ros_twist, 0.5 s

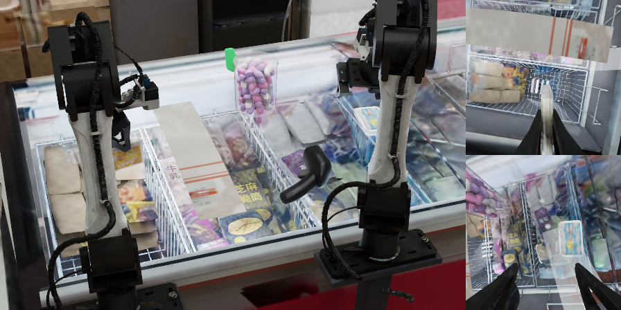R 393 -368 518, 52 4 -85, -16 -98 -14, 85. L 382 144 500, 8 -39 -92, -99 -15 -3, 15. Camera -874 312 1351, 78 -25 -58, -30 -95 0

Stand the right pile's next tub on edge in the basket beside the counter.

right_twist: {linear: {x: 0.014, y: -0.081, z: -0.033}, angular: {x: -0.14, y: 0.03, z: 0.06}}
right_gripper: {position: 0.086}
left_twist: {linear: {x: -0.034, y: 0.014, z: -0.102}, angular: {x: 0.05, y: -0.06, z: -0.17}}
left_gripper: {position: 0.013}
